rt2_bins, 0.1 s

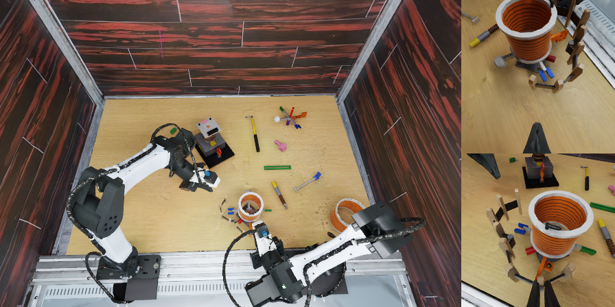R 72 -105 112, 81 31 -49, 36 -93 2, 5. L 224 42 119, -32 -64 -70, -88 47 -3, 0. Camera -108 -8 936, 50 -3 -86, -3 -100 1

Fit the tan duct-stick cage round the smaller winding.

0 128 128 128 128 128 128 255 127 127 127 128 128 127 255
